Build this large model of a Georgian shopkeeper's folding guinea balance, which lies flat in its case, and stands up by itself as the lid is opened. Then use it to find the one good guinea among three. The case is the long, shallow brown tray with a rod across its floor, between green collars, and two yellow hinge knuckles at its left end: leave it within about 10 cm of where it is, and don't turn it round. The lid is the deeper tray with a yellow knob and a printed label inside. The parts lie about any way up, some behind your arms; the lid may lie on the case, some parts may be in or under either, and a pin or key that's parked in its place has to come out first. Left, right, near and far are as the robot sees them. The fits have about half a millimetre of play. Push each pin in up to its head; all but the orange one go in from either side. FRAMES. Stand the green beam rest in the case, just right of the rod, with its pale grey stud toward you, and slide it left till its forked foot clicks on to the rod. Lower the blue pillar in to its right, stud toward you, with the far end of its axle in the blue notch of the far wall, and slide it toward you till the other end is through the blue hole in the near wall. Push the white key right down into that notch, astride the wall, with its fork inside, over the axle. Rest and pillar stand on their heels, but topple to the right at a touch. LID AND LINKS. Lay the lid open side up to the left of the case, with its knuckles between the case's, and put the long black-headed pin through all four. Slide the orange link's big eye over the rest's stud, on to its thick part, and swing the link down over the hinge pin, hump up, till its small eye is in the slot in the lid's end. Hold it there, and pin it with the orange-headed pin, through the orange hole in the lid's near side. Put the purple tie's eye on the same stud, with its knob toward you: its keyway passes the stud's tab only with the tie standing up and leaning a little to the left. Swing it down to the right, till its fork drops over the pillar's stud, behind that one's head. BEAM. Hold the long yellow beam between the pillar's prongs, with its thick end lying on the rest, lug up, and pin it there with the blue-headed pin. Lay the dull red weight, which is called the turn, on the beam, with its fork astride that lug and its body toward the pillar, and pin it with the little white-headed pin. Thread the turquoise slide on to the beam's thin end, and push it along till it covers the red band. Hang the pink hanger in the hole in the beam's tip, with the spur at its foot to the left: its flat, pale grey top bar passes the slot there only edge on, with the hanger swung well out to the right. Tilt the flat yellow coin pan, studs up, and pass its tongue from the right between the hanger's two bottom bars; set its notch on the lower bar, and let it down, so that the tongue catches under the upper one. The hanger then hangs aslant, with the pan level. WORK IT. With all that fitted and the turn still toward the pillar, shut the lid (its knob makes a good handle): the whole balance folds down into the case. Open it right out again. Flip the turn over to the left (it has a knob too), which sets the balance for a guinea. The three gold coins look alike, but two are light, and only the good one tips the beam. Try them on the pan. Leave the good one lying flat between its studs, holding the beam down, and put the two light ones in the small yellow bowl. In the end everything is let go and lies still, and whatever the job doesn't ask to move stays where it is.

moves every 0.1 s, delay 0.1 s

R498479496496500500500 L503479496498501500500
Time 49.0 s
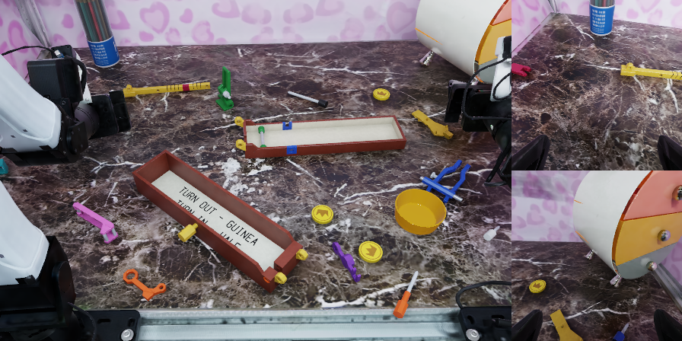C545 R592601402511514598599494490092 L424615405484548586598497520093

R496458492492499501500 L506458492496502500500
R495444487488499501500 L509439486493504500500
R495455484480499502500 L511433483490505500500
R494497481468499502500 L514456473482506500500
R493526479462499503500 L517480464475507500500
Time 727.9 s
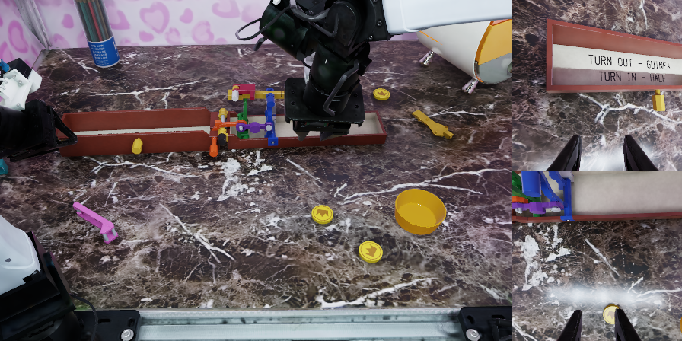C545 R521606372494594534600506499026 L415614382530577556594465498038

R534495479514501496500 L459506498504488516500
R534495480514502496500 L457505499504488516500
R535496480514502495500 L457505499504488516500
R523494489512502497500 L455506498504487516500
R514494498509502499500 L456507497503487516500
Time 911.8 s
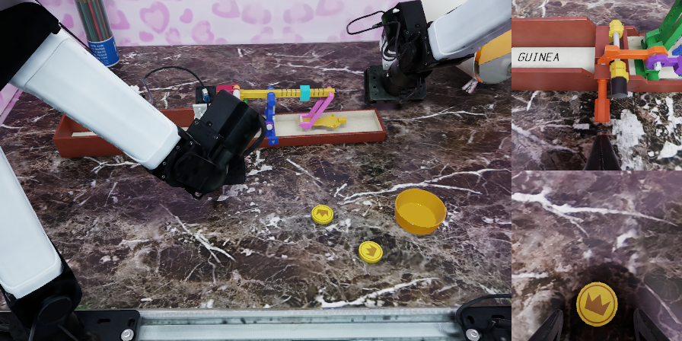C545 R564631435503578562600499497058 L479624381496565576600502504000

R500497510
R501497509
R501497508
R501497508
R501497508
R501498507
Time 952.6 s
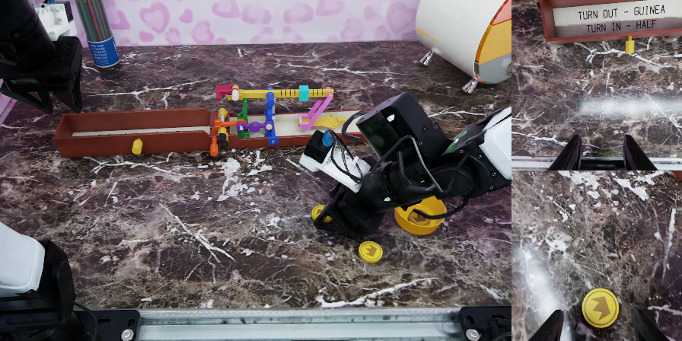C545 R523629357447578534552499585057 L431585369501598520600500496037

R496507504
R496506505
R497503505
R498501505
R499500504
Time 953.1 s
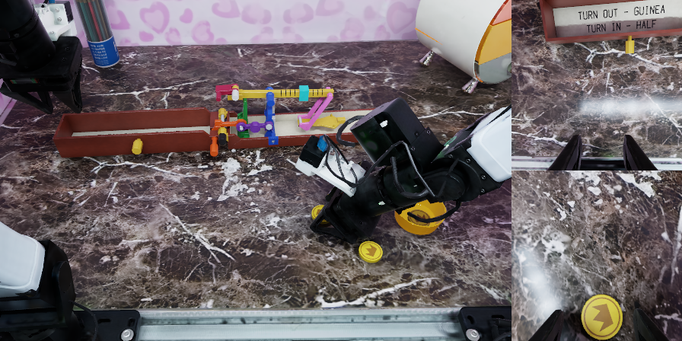C545 R522631357447578533552499585057 L431585369501598520600500496037

R499500504
R500501503
R500501503
R500501503
R500500503
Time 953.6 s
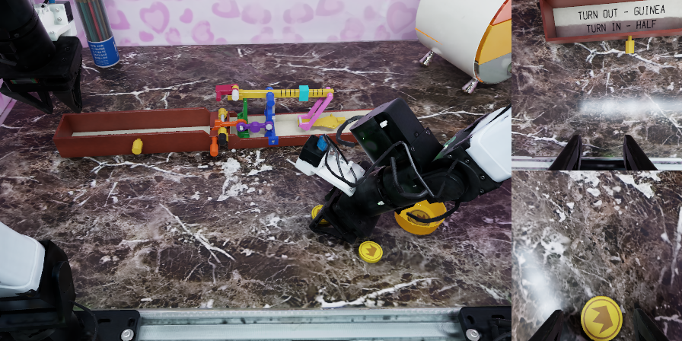C545 R522631358447578533553500585057 L431585369501598520600500496037

R499498503
R499498503
R498498502
R499499501
hold
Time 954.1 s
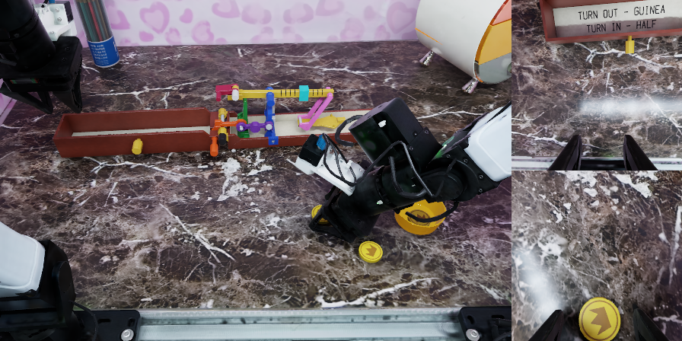C545 R522631358447578534554500584057 L431585369501598520600500496037

hold
R500499500500500500495
R500499500500500500495
R500500500500500500490
R500500500500500500490
R500500499499500500490
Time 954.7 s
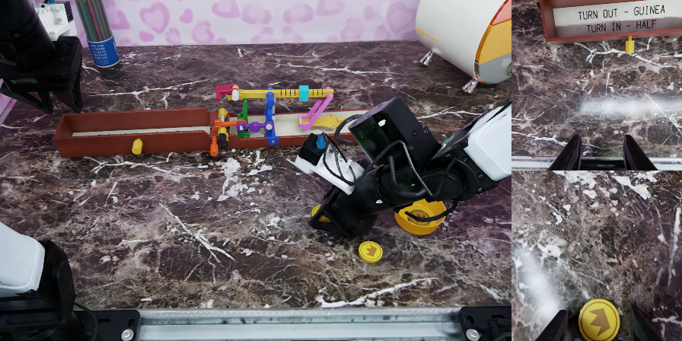C545 R522631358447578534554500584045 L431585369501598520600500496037

R500500499499500500490
R500500499500500500490
R501501499500500499490
R501501499500500499490
R501501499499500499490
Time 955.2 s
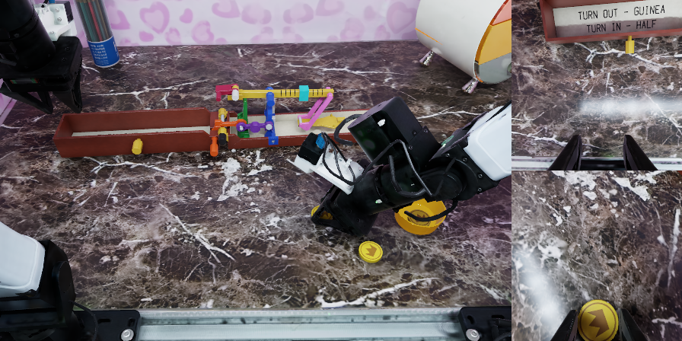C545 R521631358447578534554499584033 L431585368501598520600500496037

R501501499499500500495
R501501499499500500495
R501501499500500500495
R501501500500500499505
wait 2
R502493499 L515503503502500497500
R502484499 L530506506504501494500
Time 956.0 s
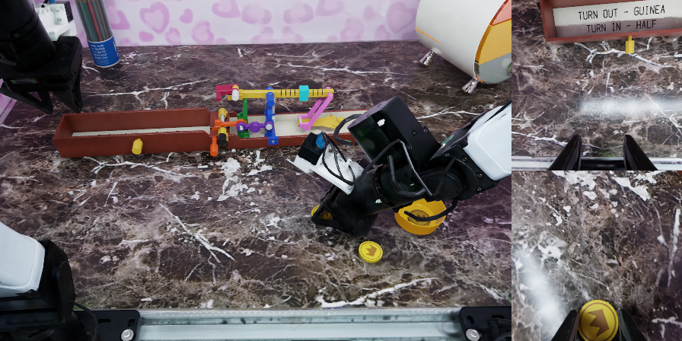C545 R521631358448578534554500584033 L432585369501598520600500496037

R502477499 L541509509506502491500
R500478501 L534507509507501491500
R503474503501499501500 L535505512509499490500
R507472504 L539504515510499488500
R509465506500497500500 L547506516510500487500
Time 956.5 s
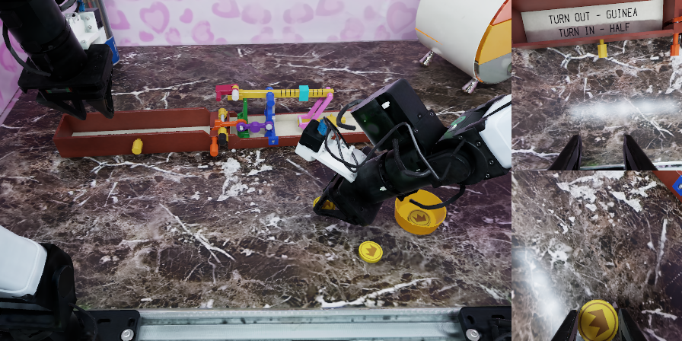C545 R522623358448579534554500584033 L444590370509597523599492493037

R505471505501497501500 L536503514508500489500
R508481512500492500500 L536503515509499489500
R512490520498488498500 L539503516509499488500
R514488530499485499500 L546506516510500487500
R507489521500485500500 L537503514508500488500
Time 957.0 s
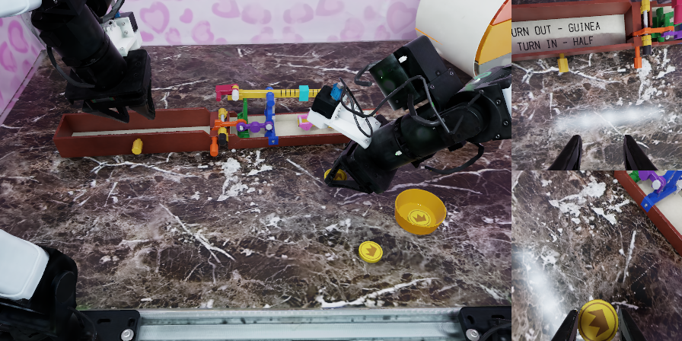C545 R527614368448579533553500585032 L459593373520593529598482489037

R504492517500482501500 L537502516509499488500
R505495518499480501500 L540502517509499487500
R509495528499480501500 L548506517510501486500
R507495520500484502500 L538504515508501489500
R505496517500482502500 L538504517508500488500
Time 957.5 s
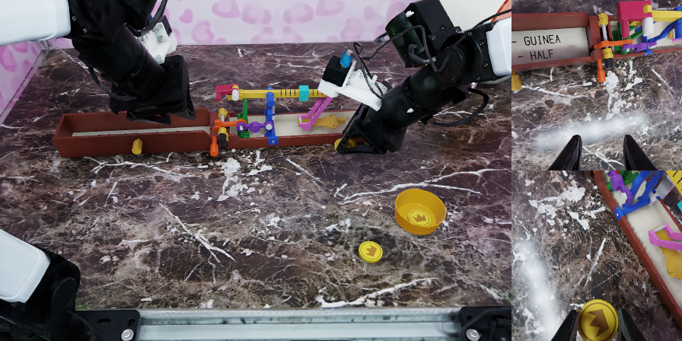C545 R533612381445579525541500591032 L472597375531588535595472486037

R506498517500480502500 L542502518509500487500
R509499527499479503500 L549505518509501486500
R508499519500484503500 L539503514508501488500
R507501516499483503500 L539501516509500488500
R507503516498482503500 L542500516510500487500
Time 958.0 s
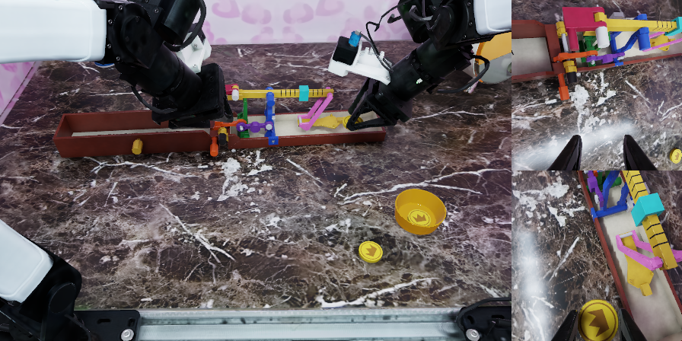C545 R537612392442580516526499596033 L485600379540582541592463483037

R509504526498481503500 L550503517510501486500
R509505517498486503500 L538502514508501488500
R509508512497485503500 L537499516509500487500
R508510511496484503500 L541497517511500486500
R508513519497484504500 L547500516511501486500
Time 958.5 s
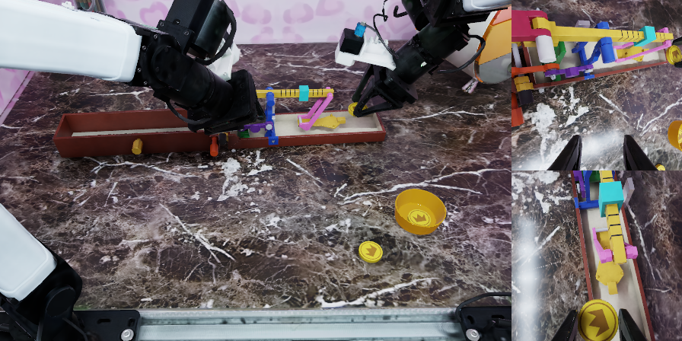C545 R540614404440580507510499599033 L498603382550574545586454479037

R508513512496487504500 L539500513509501488500
R506508498495491504500 L533496513509500489500
R500501490496493504500 L529492513509499489500
R497497489496495504500 L527494512509499490500
R496497491497496504500 L525496509507500491500
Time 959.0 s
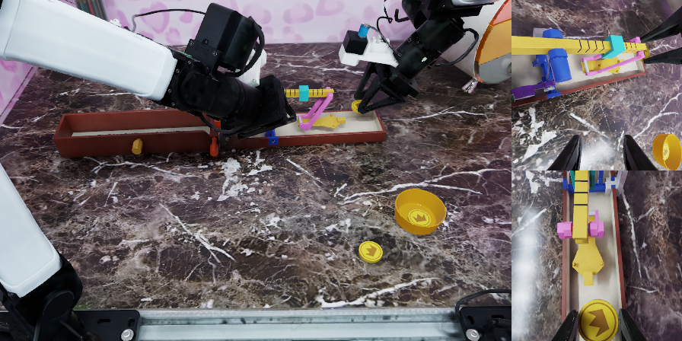C545 R544618410440580502502499600033 L510606384558566548581447474037

R496497493497497504500 L521496509507500492500
R496499493497498504500 L518495508506500493500
R497499494497498504500 L517495506506500494500
R498500496498499503500 L516495505505500494500
R499501497 L516495506505500494500
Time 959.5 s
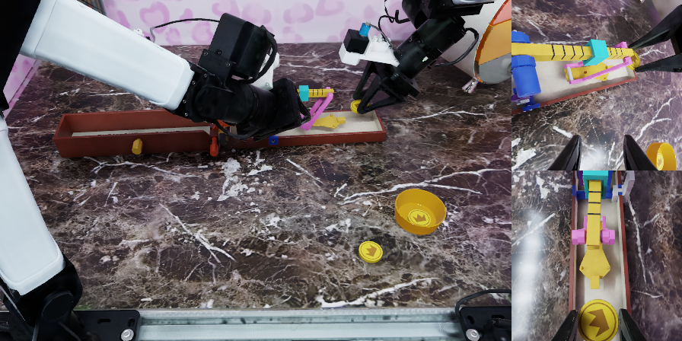C545 R542617408437578499499501600033 L515607386561562549578444473037

L516495506505500494500
L513494505505500495500
R501502500 L511492504505500496500
R501502500 L509491504505500496500
R501502500 L508492504504500496500
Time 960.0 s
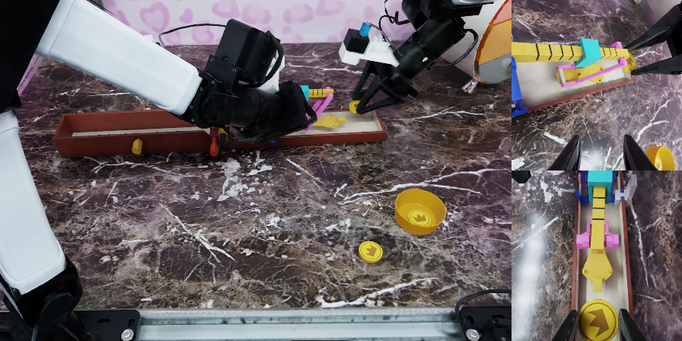C545 R542617408436577498499501600033 L517607386562560550577443472037

L508492504504500496500
L508493504504500497500
L506494503503500497500
L504496502
L502496502
